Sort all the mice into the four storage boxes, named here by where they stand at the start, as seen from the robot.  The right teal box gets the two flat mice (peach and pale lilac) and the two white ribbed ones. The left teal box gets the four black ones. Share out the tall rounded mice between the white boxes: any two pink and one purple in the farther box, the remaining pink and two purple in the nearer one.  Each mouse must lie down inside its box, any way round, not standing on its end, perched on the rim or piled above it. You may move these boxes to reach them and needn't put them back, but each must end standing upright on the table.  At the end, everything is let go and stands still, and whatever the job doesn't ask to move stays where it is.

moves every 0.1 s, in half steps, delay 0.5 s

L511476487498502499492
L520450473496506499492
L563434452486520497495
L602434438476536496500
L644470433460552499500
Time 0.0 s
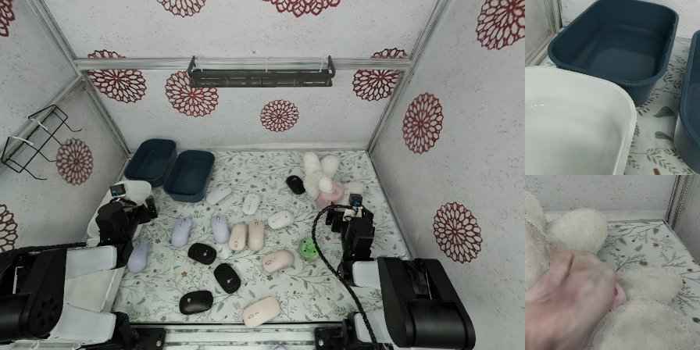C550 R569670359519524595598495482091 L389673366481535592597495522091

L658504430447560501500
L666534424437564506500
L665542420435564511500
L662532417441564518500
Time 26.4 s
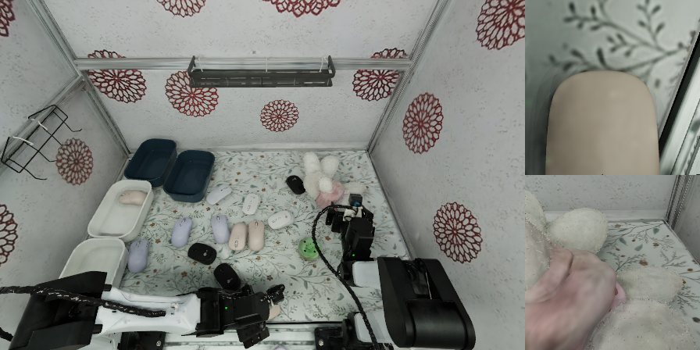C550 R569670359519524595598495482091 L496697284545588515538496408082

L506494515506500496500
L504494512508500496500
L504494512508500496500
L504494512506500496500
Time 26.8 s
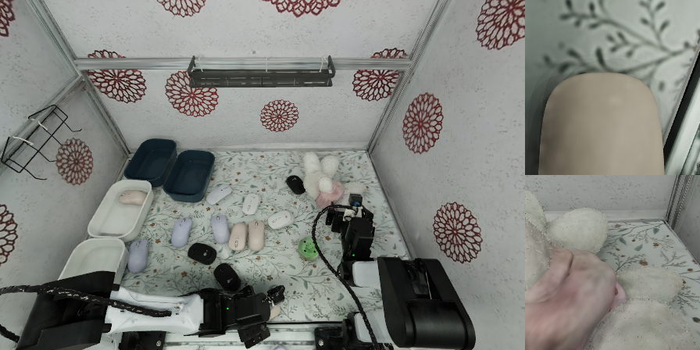C550 R569670359519524595598495482091 L497699284545588515538496408082

L504494512506500496500
L504494512508500496500
L504494512508500496500
L502494511508500496500
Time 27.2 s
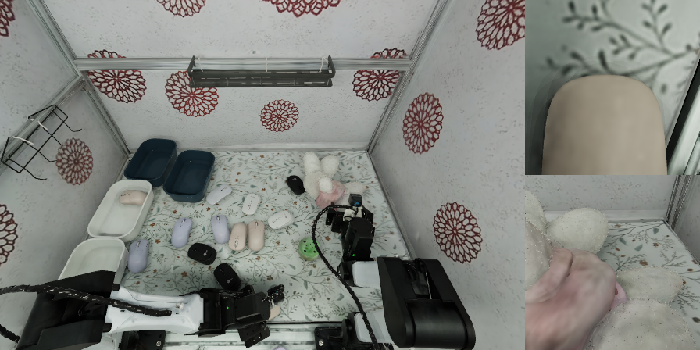C550 R569670359519524595598495482091 L497699284546587515538496408082

L502494511508500496500
L502494511507500498500
L502494511507500498500
L504494512508500496500
L504494512508500496500
L502494511507500498500
L502494511507500498500
L502494511507500498500
L502494511507500498500
L502494511507500498500
L502494511505500498500
L503494510
L504494508
L504494506
L504494506
L502494505
L503494503501498496461
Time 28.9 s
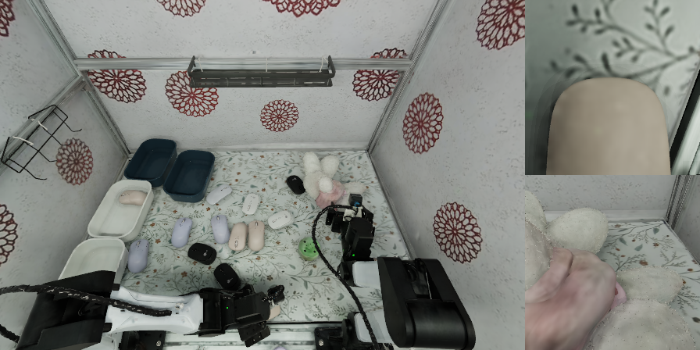C550 R569670359519524595598495482091 L497699285546587516538498408082

L505494504501498496461
L503494503501498496479
L503494503501498496489
L503496503501498496489
L503494503501498496489
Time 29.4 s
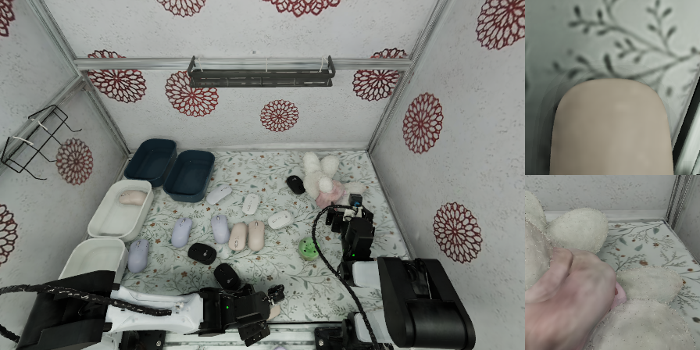C550 R569670359519524595598495482091 L497699285546587517538498407065

L499462502
L494432498
L485380495
L484334492502498494490
L467320510502494494490
L439334530500488500490
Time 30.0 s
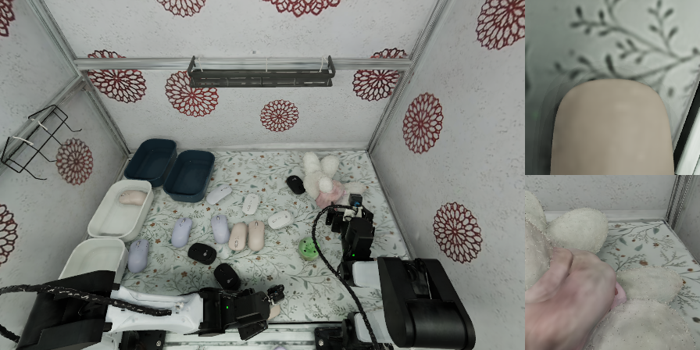C550 R569670359519524595598495482091 L497699285546587517538498408055

L403396572499478508490
L385444611498470512490
L385480631498468512490
L395490633497470509490
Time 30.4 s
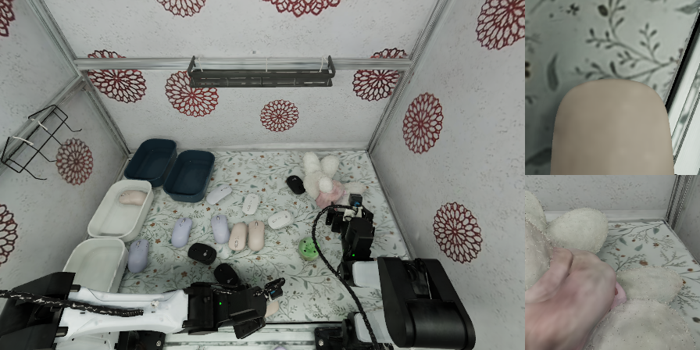C550 R569670359519524595598495482091 L496678285550585518538498408055

L406492630499474504490
L415490629500476500490
L422486634503476499490
L429484638503476499490
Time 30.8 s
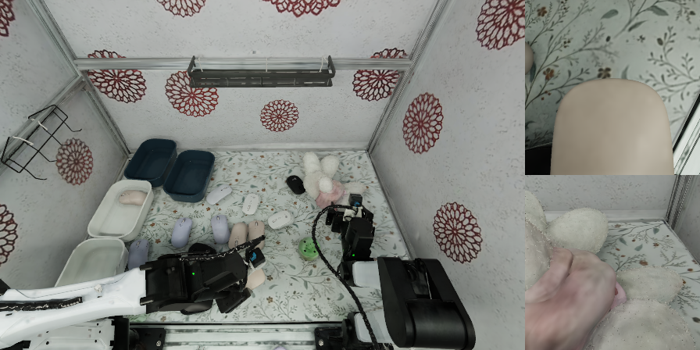C550 R569670359519524595598495482091 L481664303543586528555500417055

L433478644505476498490
L434474647508476496490
L434474648508476494490
L432474652508474494490
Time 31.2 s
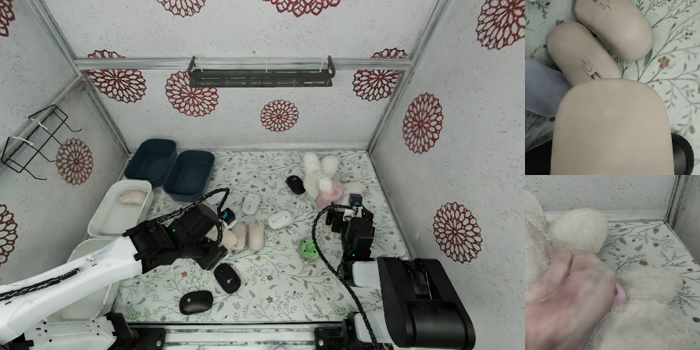C550 R569670359519524595598495482091 L462666326532588535572502431055

L431474656508474494490
L430474658510472495490
L430476653508472496490
L427478650507470498490
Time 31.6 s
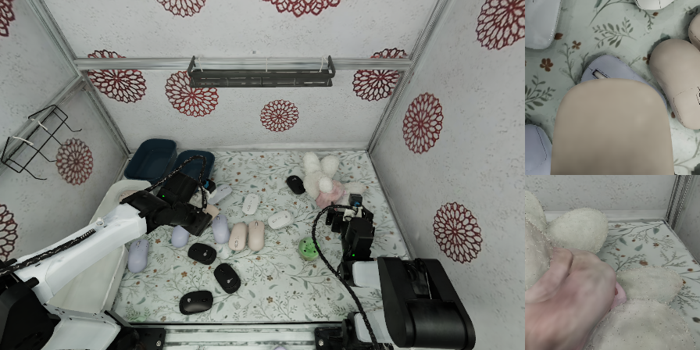C550 R569670359519524595598495482091 L447666350522589540584503446055

L424484647504468499490
L421490642503466499490
L430504624500468500490
L440516606498470499490
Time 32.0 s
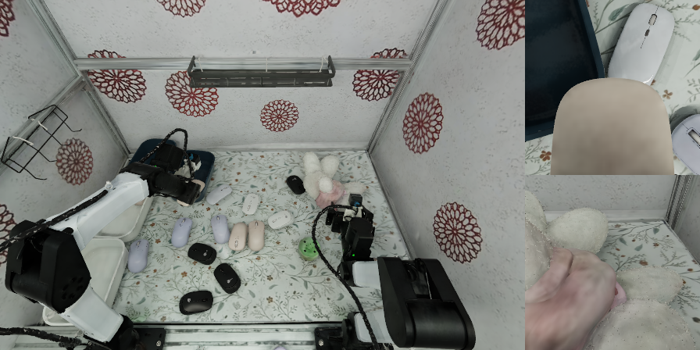C550 R569670359519524595598495482091 L434665375514588545593504462055

L463530570496480499490
L480536546496486499490
L492524516497492497490
L499504510501494498490
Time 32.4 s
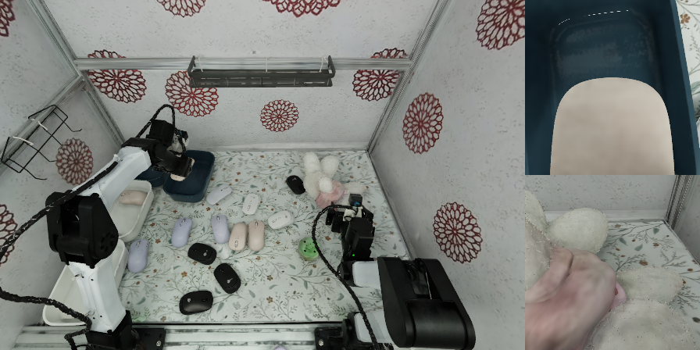C550 R569670359519524595598495482091 L421665401506586550597506478055

L499488508503494497490
L499484508505496498490
L499484508505496498490
L499486508503496497490
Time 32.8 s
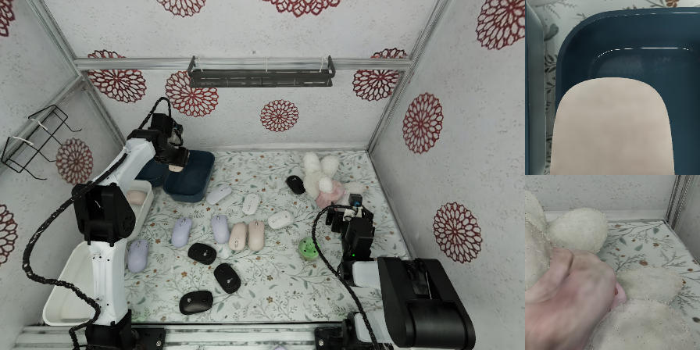C550 R569670359519524595598495482091 L416672410502588548599506485055

L499486508503496497490
L499486508505496498490
L500490506503496497490
L500492506503496497490
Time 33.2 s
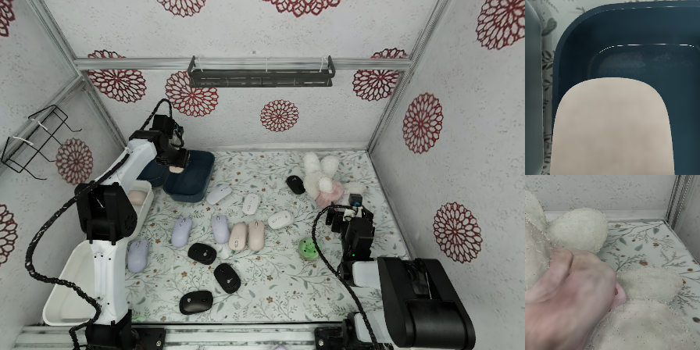C550 R569670359519524595598495482091 L416673410501588547599506485055

L500492506503496497490
L500492506503496497490
L500492506503496497490
L500492506503496497490
L500492506
L500492506
L500492506
L501494504
L501494504
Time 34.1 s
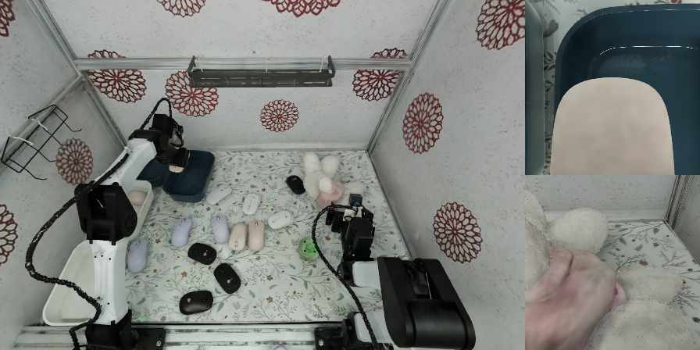C550 R569670359519524595598495482091 L416672410501588548599506486055

L501494504
L501494504
L501494504
L501494504
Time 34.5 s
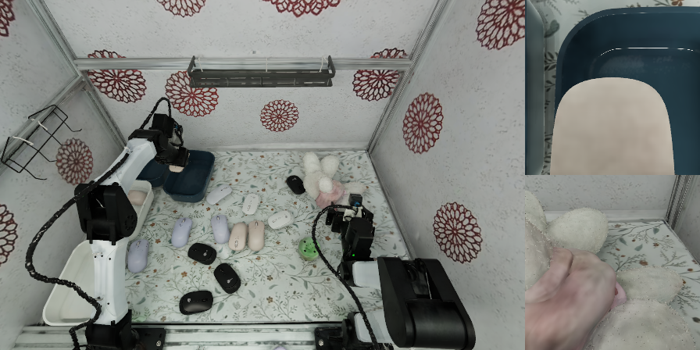C550 R569670359519524595598495482091 L416671411501588548599506487055

L501494504
L501494504
L501520515502500505490
L503548528501498511490
L504576537500498517490
L503588539500498519490
L507564528501500515490
L511544529504500512490
L508526532508502507490
L507524534508502507490
L505530527504502506490
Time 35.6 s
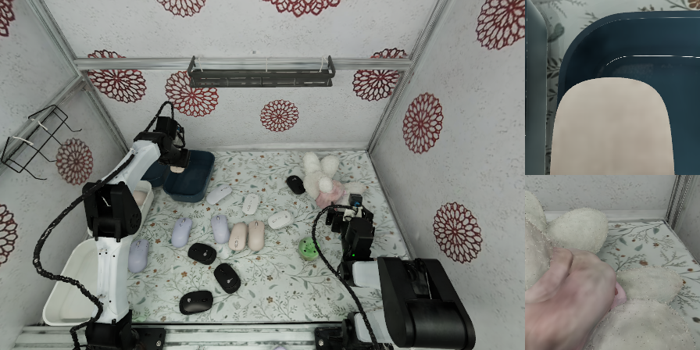C550 R569670359519524595598495482091 L415681415495588547599511489055

L505532521
L507528515
L509520511
L508514513
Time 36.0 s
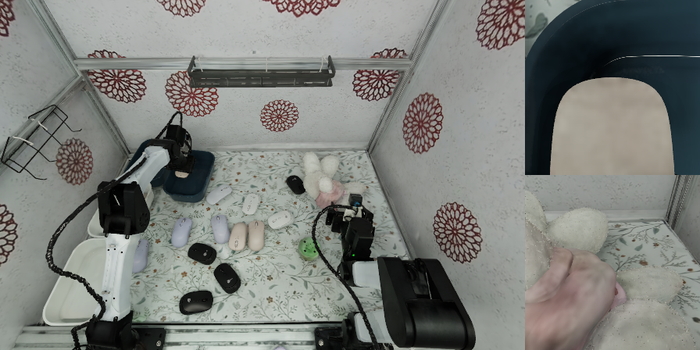C550 R569670359519524595598495482091 L416689418492588547598515490055

L508514513
L508516513
L509520511
L508516507
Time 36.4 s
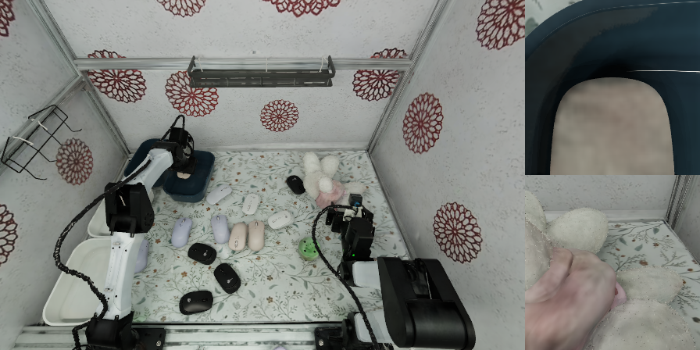C550 R569670359519524595598495482091 L415694420491588547598515490055

L506508506
L507504505
L507502505
L507502505
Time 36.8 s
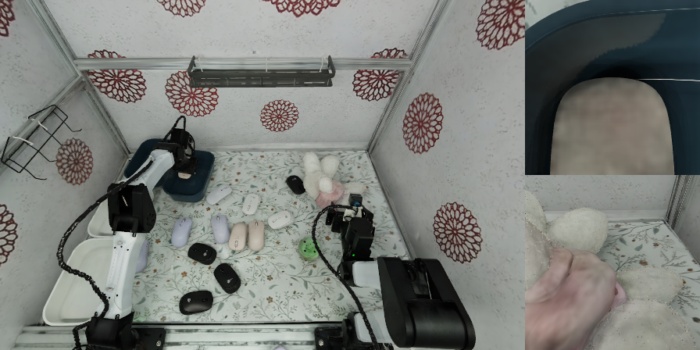C550 R569670359519524595598495482091 L416696422491588547598515490055

L507502505
L508504503
L508504503
L508504503
L508504503
L508504503
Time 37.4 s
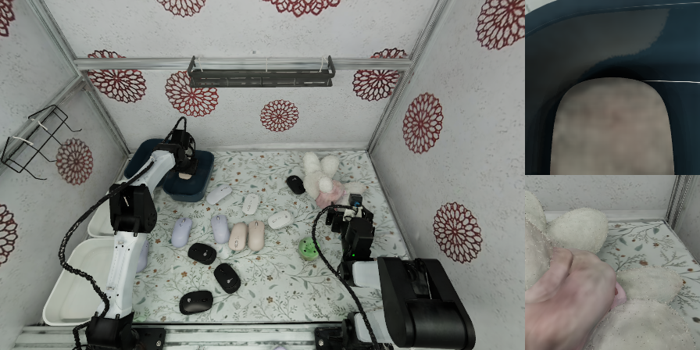C550 R569670359519524595598495482091 L416696422491588547598515490055

L508504503
L506504502
L506504502
L506504502
L506504502
L506504502
L506504502
L506504502
L506504502
L504502501
L504502501
L504502501
L504502501
L504502501
L504502501502502501514
